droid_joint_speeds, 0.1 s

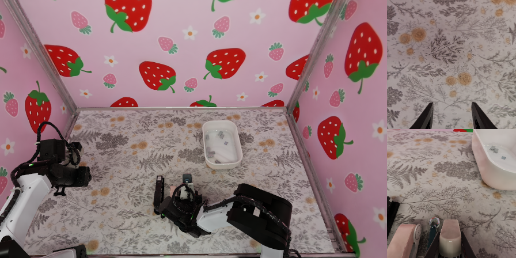R joints 66 103 41 8 53 46, 265 -41 51, 87 -1 -49, 0 -100 2, 22. L joints 10 70 53 -50 4 9, 272 344 141, 41 0 -91, 1 -100 0, 49. Camera -121 -59 885, 64 0 -77, -1 -100 0

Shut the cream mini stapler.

[-0.02, -0.03, -0.05, 0.08, -0.06, -0.05, 0.84, 0.00, 0.00, 0.00, 0.00, 0.00, 0.00, 0.48]
